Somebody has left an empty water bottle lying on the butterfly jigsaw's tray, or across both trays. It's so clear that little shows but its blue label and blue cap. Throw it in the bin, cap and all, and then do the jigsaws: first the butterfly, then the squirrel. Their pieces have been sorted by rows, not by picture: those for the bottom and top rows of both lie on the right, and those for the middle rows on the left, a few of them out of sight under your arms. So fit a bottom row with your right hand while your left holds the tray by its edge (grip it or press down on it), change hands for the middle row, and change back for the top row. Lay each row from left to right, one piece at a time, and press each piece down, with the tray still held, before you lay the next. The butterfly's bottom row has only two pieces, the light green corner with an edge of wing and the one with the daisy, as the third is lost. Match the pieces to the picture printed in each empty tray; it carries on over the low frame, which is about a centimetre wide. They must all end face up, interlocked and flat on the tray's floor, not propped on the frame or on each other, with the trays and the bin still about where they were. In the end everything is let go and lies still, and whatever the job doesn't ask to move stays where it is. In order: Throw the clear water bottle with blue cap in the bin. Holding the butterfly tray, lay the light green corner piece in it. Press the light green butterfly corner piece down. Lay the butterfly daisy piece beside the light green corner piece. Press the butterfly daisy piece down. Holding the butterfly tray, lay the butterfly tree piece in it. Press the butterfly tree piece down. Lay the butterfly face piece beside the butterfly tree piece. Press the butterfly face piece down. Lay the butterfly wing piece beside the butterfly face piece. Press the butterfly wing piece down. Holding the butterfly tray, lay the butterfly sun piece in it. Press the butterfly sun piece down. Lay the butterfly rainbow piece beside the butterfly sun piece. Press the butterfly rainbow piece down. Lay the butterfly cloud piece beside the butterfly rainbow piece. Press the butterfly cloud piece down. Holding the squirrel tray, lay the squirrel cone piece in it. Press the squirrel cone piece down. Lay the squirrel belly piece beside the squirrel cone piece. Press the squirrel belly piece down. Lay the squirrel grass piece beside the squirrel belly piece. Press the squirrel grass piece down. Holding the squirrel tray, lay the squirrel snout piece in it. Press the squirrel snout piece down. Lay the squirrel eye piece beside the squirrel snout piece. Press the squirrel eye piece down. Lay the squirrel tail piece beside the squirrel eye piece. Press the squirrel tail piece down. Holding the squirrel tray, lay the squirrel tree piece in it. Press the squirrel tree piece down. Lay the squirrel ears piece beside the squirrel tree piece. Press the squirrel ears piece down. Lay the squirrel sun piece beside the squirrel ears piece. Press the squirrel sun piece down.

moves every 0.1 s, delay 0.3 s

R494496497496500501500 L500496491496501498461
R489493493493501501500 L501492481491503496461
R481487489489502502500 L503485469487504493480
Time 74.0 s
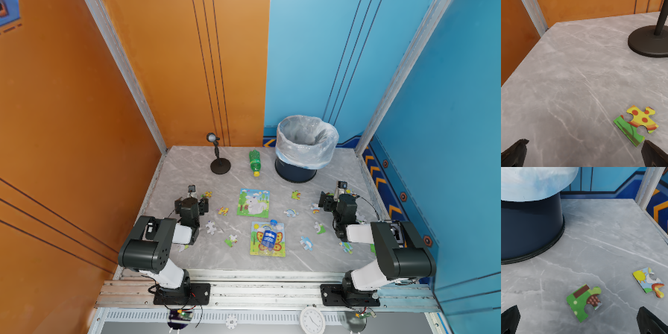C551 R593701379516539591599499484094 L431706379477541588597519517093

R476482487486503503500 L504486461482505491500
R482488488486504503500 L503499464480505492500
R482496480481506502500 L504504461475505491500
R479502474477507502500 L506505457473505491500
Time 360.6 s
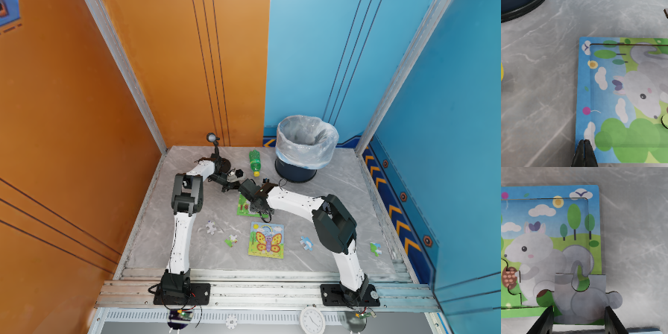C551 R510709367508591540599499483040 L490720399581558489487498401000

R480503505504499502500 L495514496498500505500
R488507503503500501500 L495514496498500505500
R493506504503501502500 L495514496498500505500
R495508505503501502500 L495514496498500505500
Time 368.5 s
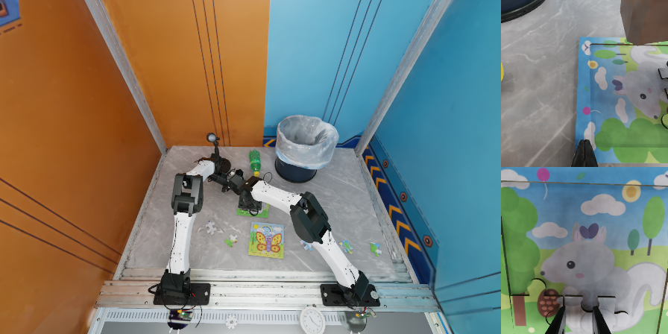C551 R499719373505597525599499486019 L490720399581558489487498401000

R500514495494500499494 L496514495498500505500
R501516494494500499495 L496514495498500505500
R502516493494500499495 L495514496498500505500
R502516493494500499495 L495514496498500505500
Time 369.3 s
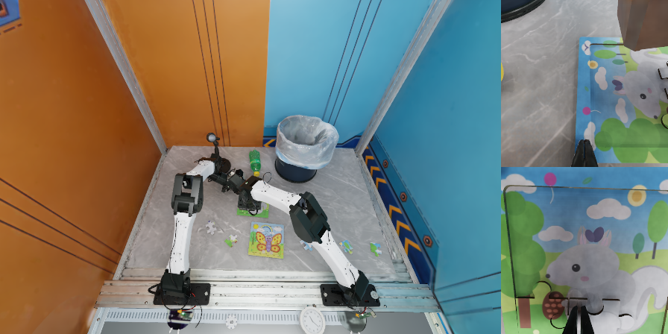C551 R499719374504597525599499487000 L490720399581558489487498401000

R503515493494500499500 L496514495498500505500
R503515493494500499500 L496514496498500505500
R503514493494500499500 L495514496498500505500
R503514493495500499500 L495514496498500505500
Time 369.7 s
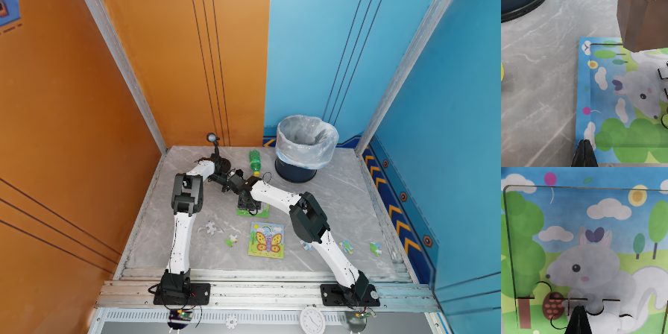C551 R499719374504597525599499487000 L490720399581558489487498401000

R503514493495500499500 L495514496498500505500
R503514493495500499500 L496514495498500505500
R503514493495500499500 L496514495498500505500
R503514493495500499500 L495514495498500505500
R503514493495500499500 L495514496498500505500
R500500497498500501500 L495514496498500505500
R497486500501500503500 L495514495498500505500
R494473504503500506500 L495514495498500505500
R491459507506500508500 L495514495498500505500
R491454508507500509500 L496514495498500505500
R490450508508500510500 L496514495498500505500
R490450508508500510500 L496514495498500505500
R491452508508500509500 L495514496498500505500
R492457507507500508500 L495514496498500505500
R493461506506500507500 L495514496498500505500
R493462506506500507500 L495514496498500505500
R492462506506500507500 L495514496498500505500
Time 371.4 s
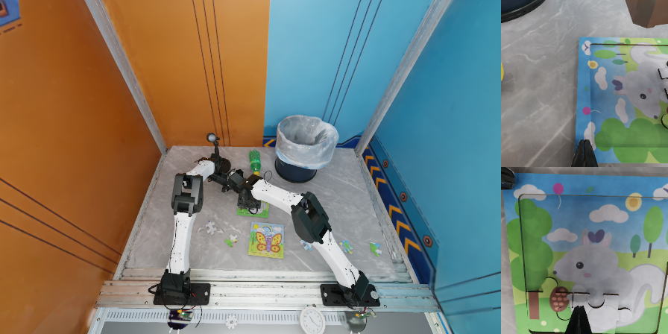C551 R498716374503596526599501487000 L490720399581558489487498401000

R501458503506499507540 L496514495498500505500
R510458499505498505540 L496514495498500505500
R525466492504496502539 L495514495498500505500
R535478490502495499516 L495514496498500505500
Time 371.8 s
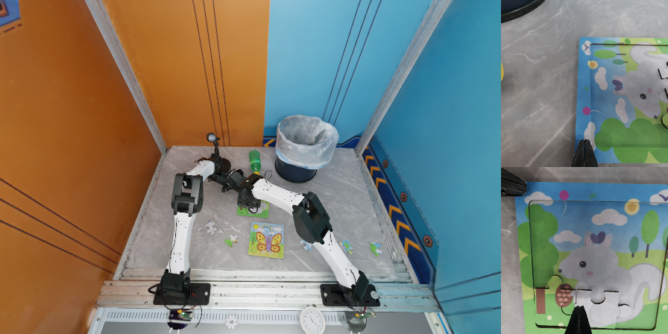C551 R497711375499596529599505487015 L490720399581558489487498401000

R535489490501495498508 L495514496498500505500
R535495491502494498500 L496514495498500505500
R536499490502493499500 L495514495498500505500
R539501488502493499500 L495514495498500505500
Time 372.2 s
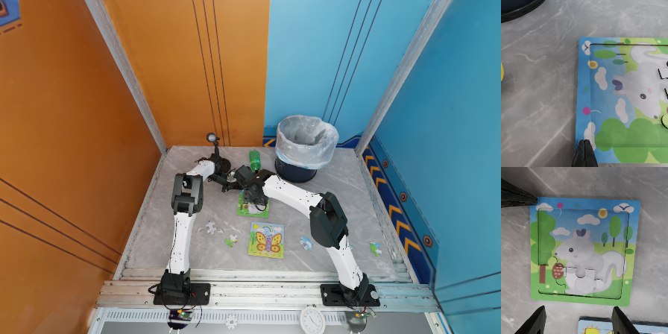C551 R507699371497595532599506491053 L490720399581558489487498401000

R526500494503494500500 L495514496498500505500
R524501495504494501500 L496514495498500505500
R526505493503493501500 L496514495498500505500
R536509488502493499500 L495514495498500505500
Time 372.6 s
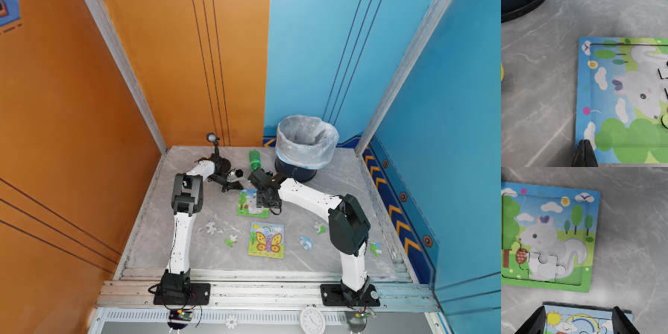C551 R520698366498595532600504495053 L490720399581558489487498401000

R527505493502494500500 L495514496498500505500
R525504494503494500500 L495514495498500505500
R526507492504493501500 L496514495498500505500
R536511487503493500500 L495514495498500505500
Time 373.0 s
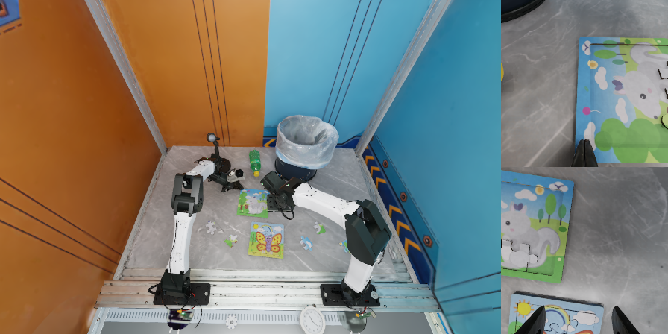C551 R531699362497594534600503500053 L490720399581558489487498401000

R527508492502494500500 L495514495498500505500
R524507494503493500500 L495514496498500505500
R525509493503492500500 L496514495498500505500
R536514487502492499500 L496514495498500505500
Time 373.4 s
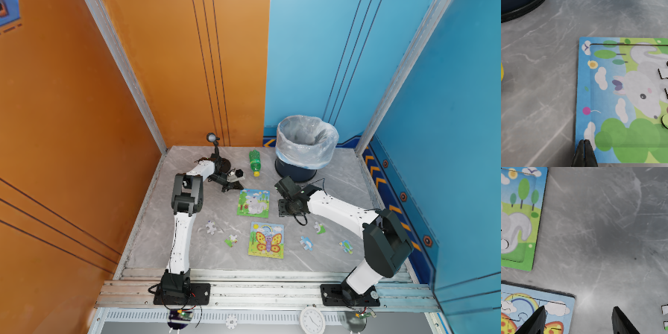C551 R541700357496593536600502505053 L490720399581558489487498401000

R526510491502494500500 L495514495498500505500
R524510493502493500500 L495514496498500505500
R525512492502492500500 L495514496498500505500
R535516487502492499500 L496514495498500505500
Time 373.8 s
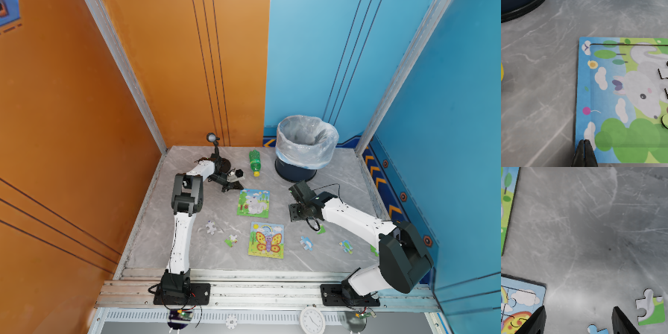C551 R552701354495592538600501509053 L490720399581558489487498401000

R525513490502493499500 L496514495498500505500
R522514491502492500500 L495514495498500505500
R524518492502491500500 L495514496498500505500
R531522489502492500500 L495514496498500505500
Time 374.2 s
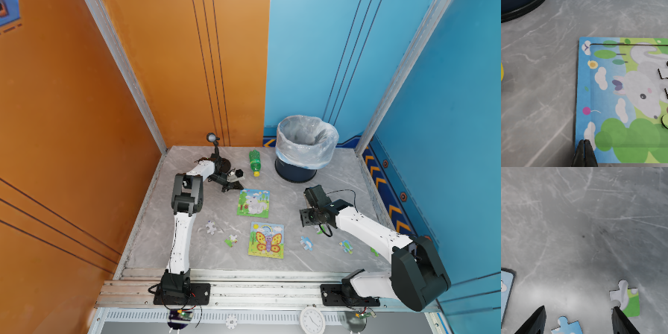C551 R563704350494592540599500513053 L490720399581558489487498401000

R522518492502492500500 L496514495498500505500
R514516495502491500500 L495514495498500505500
R511515497502491501500 L495514495498500505500
R512517495501493501500 L495514495498500505500
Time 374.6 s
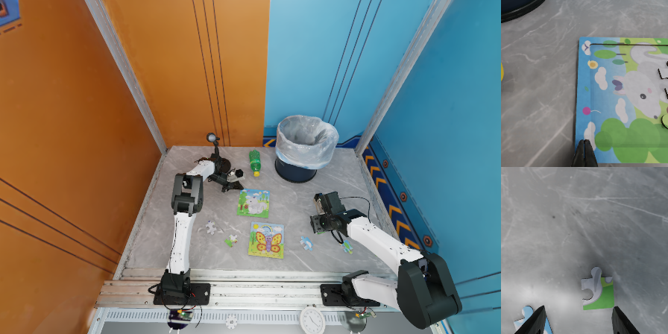C551 R573708346494591541599499517053 L490720399581558489487498401000

R510515495501494501500 L496514495498500505500
R503511498501495501500 L496514495498500505500
R499512499501496501500 L495514495498500505500
R497513500501497502500 L495514496498500505500
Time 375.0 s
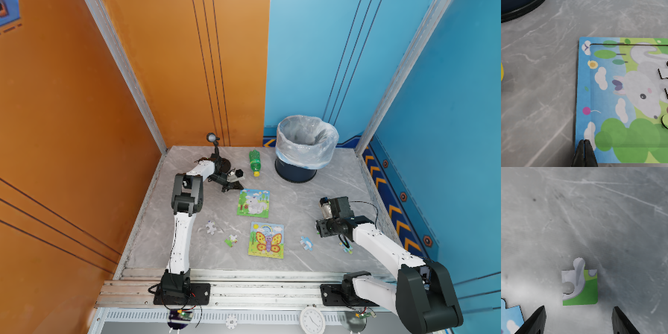C551 R578711344492591541598498521053 L490720399581558489487498401000

R497516499 L495514495498500505500
R497515500 L496514495498500505500
R497516500 L496514495498500505500
R498517500 L495514495498500505500
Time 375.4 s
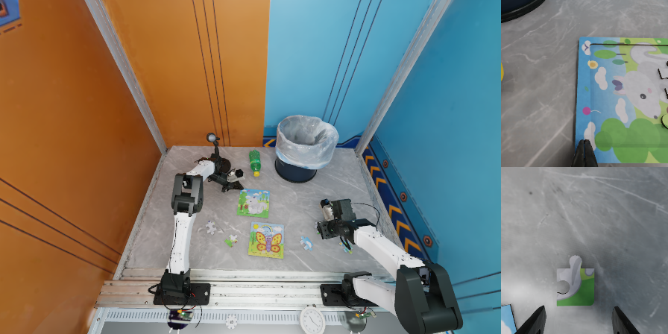C551 R578713344491590543597498524053 L490720399581558489487498401000

R498516499 L495514496498500505500
R498513498 L495514496498500505500
R498510499 L496514495498500505500
R498509498 L495514495498500505500
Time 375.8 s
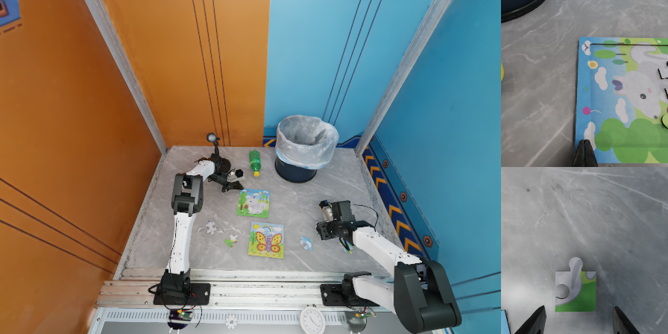C551 R578716344491590543597498524053 L490720399581558489487498401000

R498509497 L495514495498500505500
R498510497 L495514496498500505500
R499508497 L496514495498500505500
R499505498 L496514495498500505500
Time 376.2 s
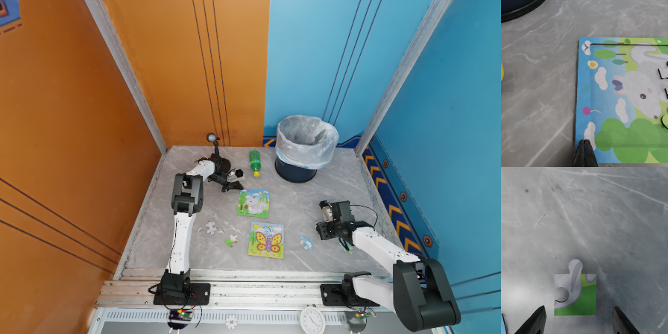C551 R578716345491589544597498524053 L490720399581558489487498401000

L495514495498500505500
L495514496498500505500
L495514495498500505500
L495514495498500505500
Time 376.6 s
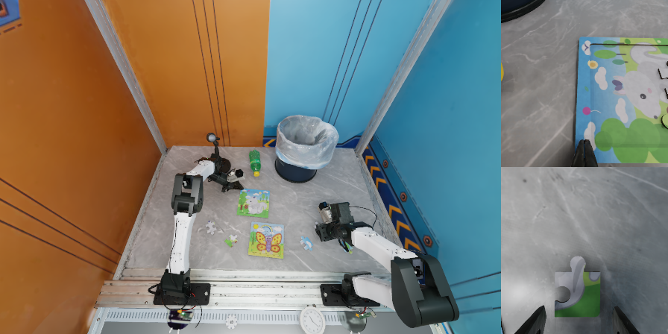C551 R577718344489590542597500525053 L490720399581558489487498401000

L495514495498500505500
L496514495498500505500
R499503499 L496514495498500505500
R498505498499499500500 L495514495498500505500
R498506498 L495514496498500505500
R499505500 L495514495498500505500
R499504501 L496514495498500505500
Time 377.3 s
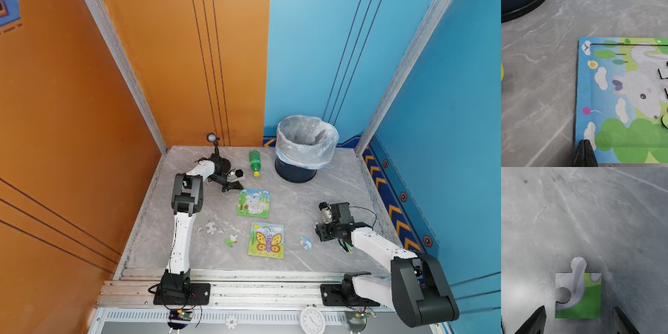C551 R577718344489590542597500525053 L490720399581558489487498401000

R499503502 L496514495498500505500
R498502502 L495514496498500505500
R498501502 L495514496498500505500
L495514495498500505500
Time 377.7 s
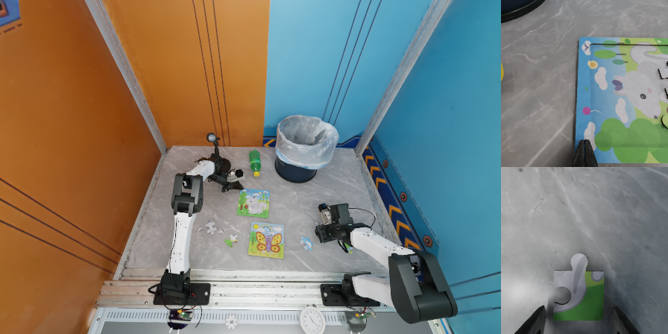C551 R577721343489591541597500525053 L490720399581558489487498401000

L495514495498500505500
L495514495498500505500
L496514495498500505500
L496514495498500505500
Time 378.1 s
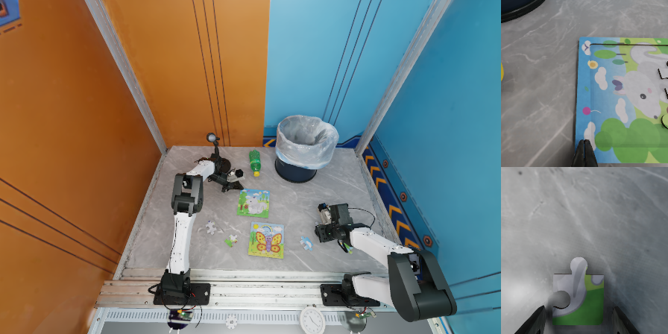C551 R577721344489590542597500525053 L490720399581558489487498401000

L495514495498500505500
L495514496498500505500
L495514496498500505500
L496514495498500505500
L495514496498500505500
L495514496498500505500
L495514495498500505500
L496514495498500505500
R500501499500500499495 L496514495498500505500
R500501499500500499495 L495514495498500505500
R501501499500500499494 L495514496498500505500
R502501498499500499494 L495514496498500505500
R502501498499501499494 L496514495498500505500
R502501498499501499494 L496514495498500505500
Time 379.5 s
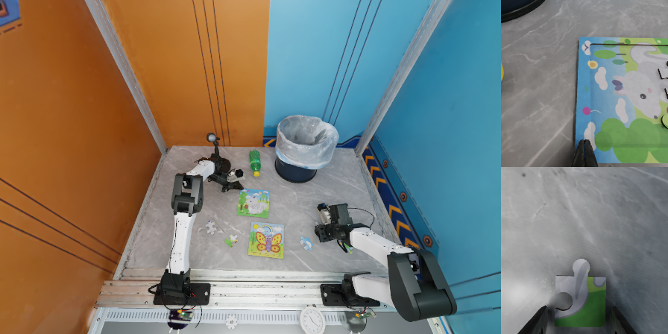C551 R577721344489590543597500526048 L490720399581558489487498401000

R502501498499501499494 L495514495498500505500
R501501498499500500494 L495514496498500505500
R501501498 L495514496498500505500
R501501498 L496514495498500505500
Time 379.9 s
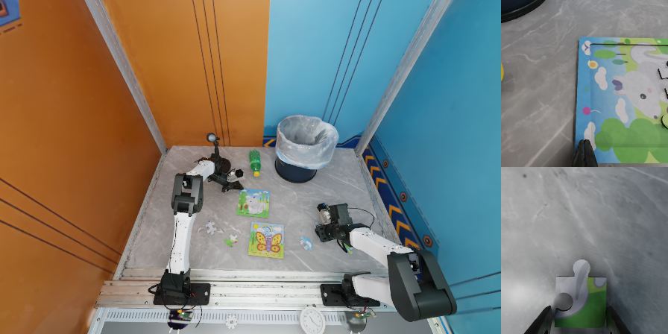C551 R577721344489590543597500526041 L490720399581558489487498401000

R501501498 L495514495498500505500
R501492498504500501507 L495514496498500505500
R501482497509500501500 L495514496498500505500
R501474498508500501500 L496514495498500505500
R499466505507500501500 L496514495498500505500
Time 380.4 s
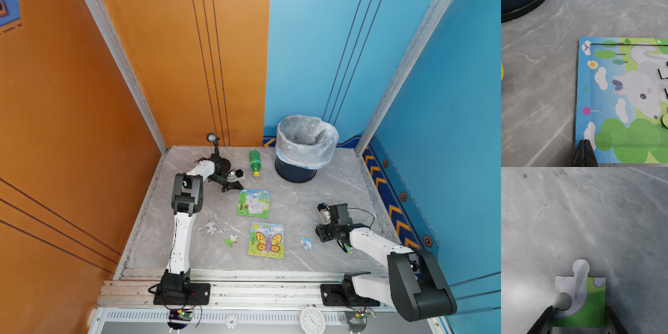C551 R577720344488590543597500526040 L490720399581558489487498401000

R489470512504502501500 L495514495498500505500
R479472517503503500500 L495514496498500505500
R468475521503506501500 L495514496498500505500
R463478524502509501500 L495514495498500505500
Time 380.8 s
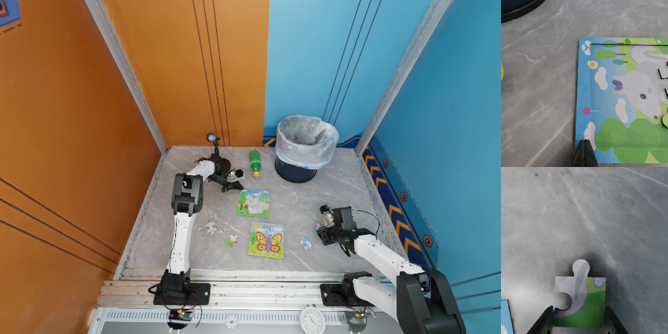C551 R577716341489589545597499526040 L490720399581558489487498401000

R466479525502512502500 L496514495498500505500
R464478527503514502500 L496514495498500505500
R463479527504515503500 L496514495498500505500
R459480527503515503500 L495514496498500505500
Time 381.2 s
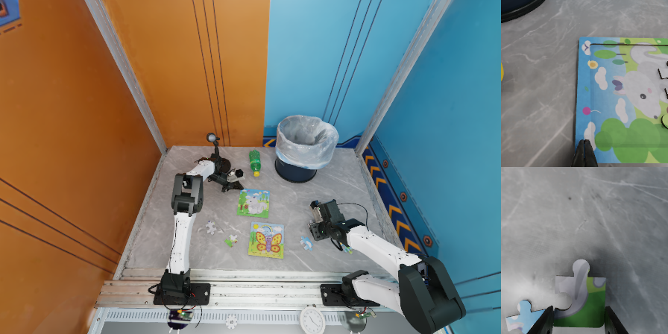C551 R565712344491591541596498526040 L490720399581558489487498401000

R470482523504513503500 L495514496498500505500
R469483523504513503500 L495514496498500505500
R467485522504513503500 L495514496498500505500
R458485524504513503500 L495514496498500505500
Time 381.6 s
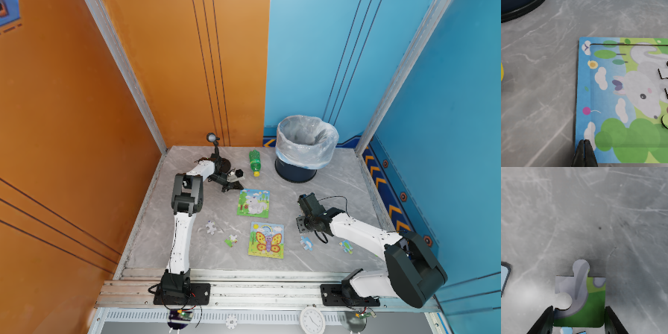C551 R553710349495591540598497518040 L490720399581558489487498401000

R466485521504511504500 L496514495498500505500
R467486521504511504500 L496514495498500505500
R465488521504512503500 L495514495498500505500
R457489523504512503500 L495514496498500505500
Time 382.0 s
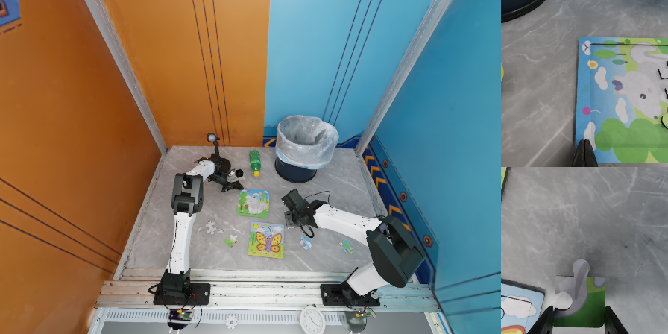C551 R542710354499592539599497510040 L490720399581558489487498401000

R465489519505510503500 L495514495498500505500
R467490519505510503500 L496514495498500505500
R466491520505511503500 L496514495498500505500
R457493523505512503500 L495514495498500505500
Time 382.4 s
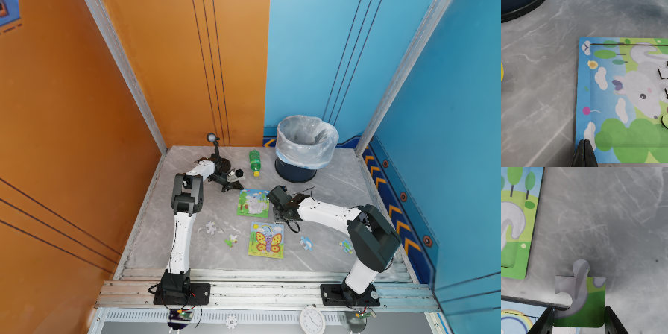C551 R531710358501592539600497502040 L490720399581558489487498401000

R465492518505509503500 L495514496498500505500
R471493516504509502500 L495514496498500505500
R476494515504509502500 L496514495498500505500
R474495516504509502500 L495514495498500505500
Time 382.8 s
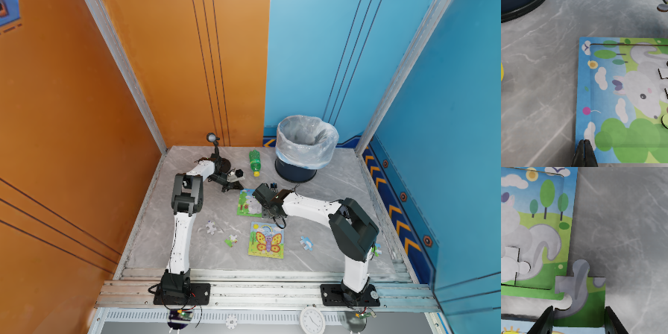C551 R520711363504592540600498495040 L490720399581558489487498401000

R480494511504506502500 L495514495498500505500
R488497508504505502500 L495514496498500505500
R494499507505504502500 L496514495498500505500
R494502507505503502500 L496514495498500505500
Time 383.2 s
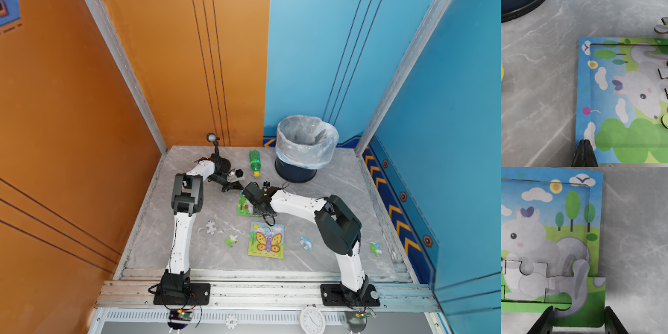C551 R513713365506592539599498489040 L490720399581558489487498401000

R494501507505502502500 L495514495498500505500
R494503507504502502500 L495514496498500505500
R494503507504502502500 L495514496498500505500
R493504507504502502500 L495514495498500505500
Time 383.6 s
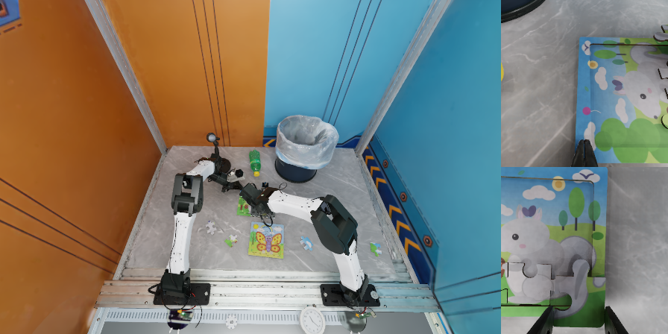C551 R513714365507592539599498487040 L490720399581558489487498401000

R494504506504501502500 L495514495498500505500
R493504506505501502500 L496514495498500505500
R493501506505501502500 L496514495498500505500
R493498507505501502500 L496514495498500505500
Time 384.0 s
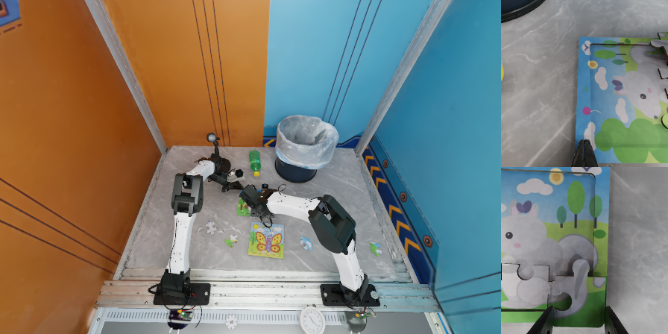C551 R513717365507592539599498487040 L490720399581558489487498401000

R493496508505501502500 L495514496498500505500
R494495508504502502500 L495514496498500505500
R495496507504502502500 L495514496498500505500
R495496507504502502500 L495514495498500505500
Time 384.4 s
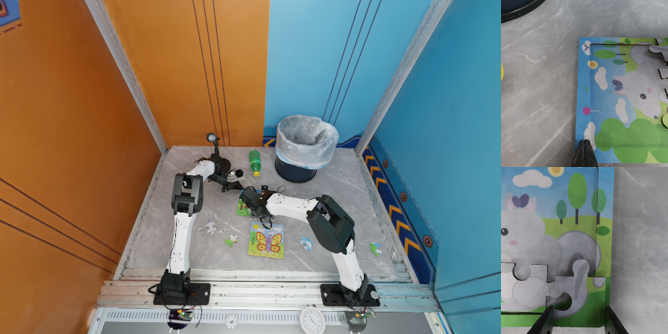C551 R513718365507592539599498487040 L490720399581558489487498401000

R495495507504501502500 L496514495498500505500
R495495505503501501500 L496514495498500505500
R496496504 L496514495498500505500
R497497503 L495514496498500505500
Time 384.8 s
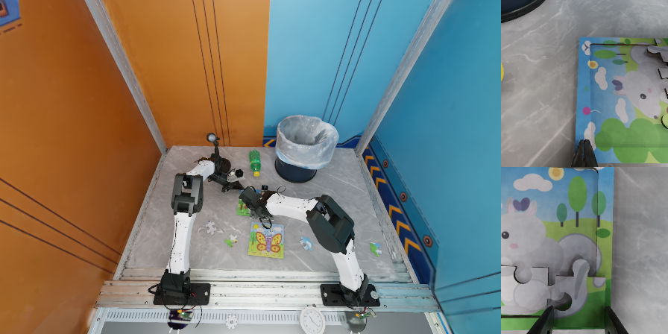C551 R513718366507591541599499486040 L490720399581558489487498401000

R498497502 L495514496498500505500
R499498501 L495514496498500505500
L495514495498500505500
L495514495498500505500
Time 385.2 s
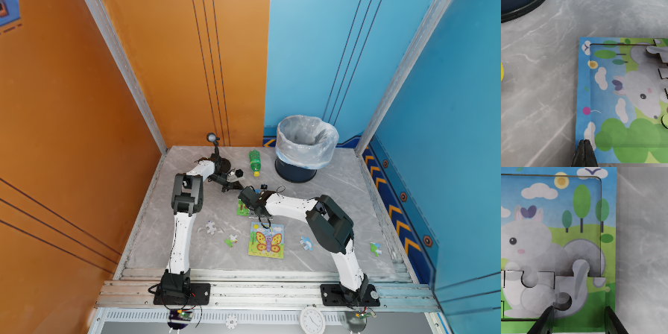C551 R512718366507590542599499486040 L490720399581558489487498401000

L495514495498500505500
L496514495498500505500
L496514495498500505500
R500501500 L495514495498500505500
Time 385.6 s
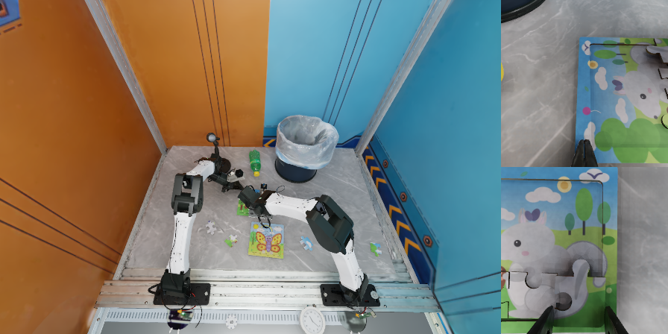C551 R511717367507590543599499485040 L490720399581558489487498401000

R500502500500498499500 L495514496498500505500
R500503500 L495514496498500505500
R500504499 L496514495498500505500
R500504499 L495514495498500505500
R500505499 L495514495498500505500
R500504500 L495514495498500505500
R500505499 L496514495498500505500
R500504499 L496514495498500505500
R501504499 L495514495498500505500
R501504499 L495514496498500505500
R501504499 L495514495498500505500
R501504498 L496514495498500505500
R502504498 L496514495498500505500
R502503498 L495514495498500505500
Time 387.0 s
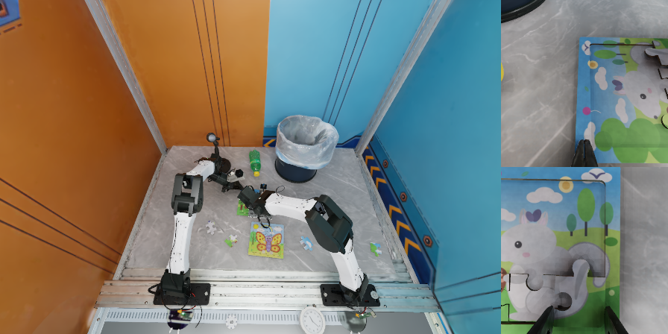C551 R511718367506590543599500486040 L490720399581558489487498401000

R501502499 L495514496498500505500
L495514496498500505500
L495514495498500505500
L495514495498500505500
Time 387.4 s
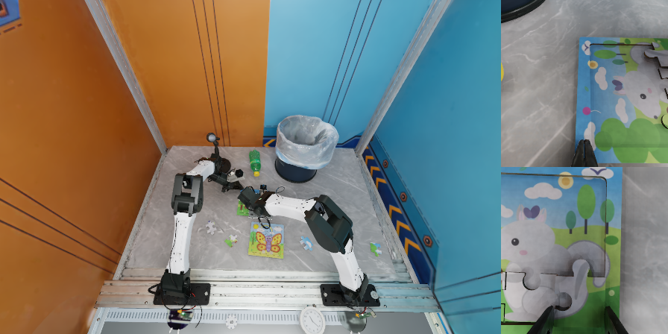C551 R511719367507590543599499487040 L490720399581558489487498401000

L496514495498500505500
L496514495498500505500
L495514495498500505500
L495514496498500505500
R500500500500500500514 L495514495498500505500
R500500500500500500506 L496514495498500505500
L495514495498500505500
L495514495498500505500
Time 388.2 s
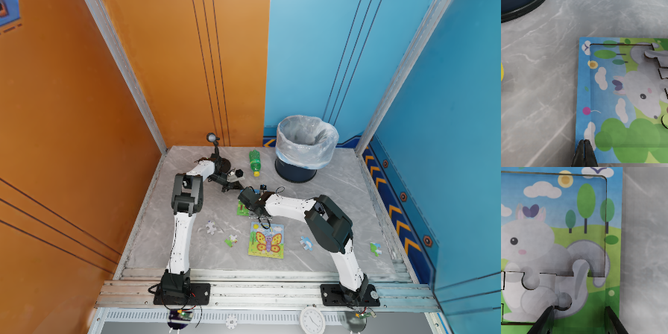C551 R511719367507590543599499487044 L490720399581558489487498401000

L495514495498500505500
L496514495498500505500
L496514495498500505500
R500492500497500501500 L495514495498500505500
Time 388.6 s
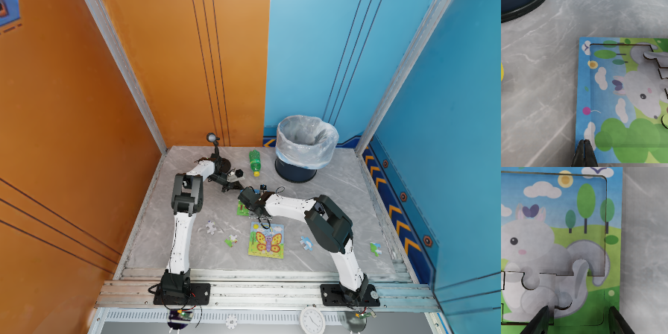C551 R511719367507590543599499487047 L490720399581558489487498401000

R500485500495500501500 L495514496498500505500
R502482504490500502500 L495514495498500505500
R502481507486500503500 L496514495498500505500
R507489509482500503500 L496514495498500505500
R511498506479500502500 L495514495498500505500
R509506498482499501495 L495514496498500505500
R505510492487498501495 L495514496498500505500
